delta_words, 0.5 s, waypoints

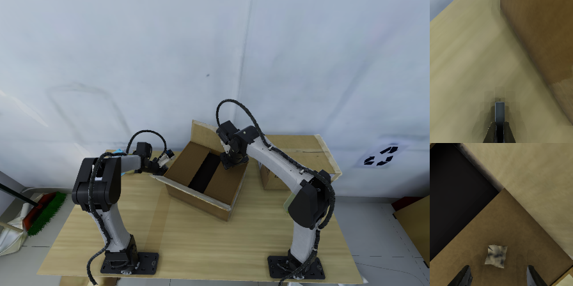R 86 625 453, -5 95 30, 93 -6 37, 54. L -226 787 519, 49 80 36, 62 -2 -79, 8. Camera 810, 2 74 68, 100 -2 0

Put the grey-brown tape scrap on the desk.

R left 10 up 11 away 6 tipaway 2 tipleft 5 close 1 L close 8
